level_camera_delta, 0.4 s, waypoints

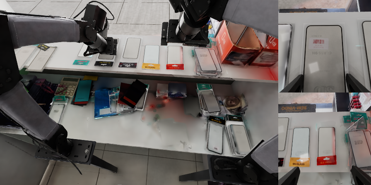R 129 323 422, 7 79 60, 99 1 -12, 91. L -169 444 530, 6 80 59, 99 0 -11, 75. Camera 804, -4 84 54, 100 5 0

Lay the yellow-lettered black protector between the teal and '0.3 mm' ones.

R500500500500500500501 L500502499499500500517
